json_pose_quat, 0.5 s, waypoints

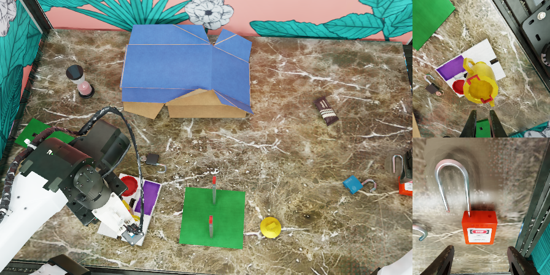R 283 -467 47, -20 2 -98, -13 -99 1, 59. L 157 231 157, 0 1 -100, -76 65 1, 15. Camera -3 3 873, 41 5 -91, 6 -100 -2
{"right": {"position": [0.283, -0.467, 0.047], "rotation": [0.003, -0.993, 0.066, 0.102], "gripper": 0.059}, "left": {"position": [0.157, 0.231, 0.157], "rotation": [0.001, 0.417, -0.909, -0.004], "gripper": 0.015}}

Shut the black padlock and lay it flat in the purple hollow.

{"right": {"position": [0.298, -0.371, 0.082], "rotation": [0.080, -0.984, 0.139, -0.076], "gripper": 0.060}, "left": {"position": [0.188, 0.213, 0.155], "rotation": [0.029, 0.638, -0.769, 0.019], "gripper": 0.056}}
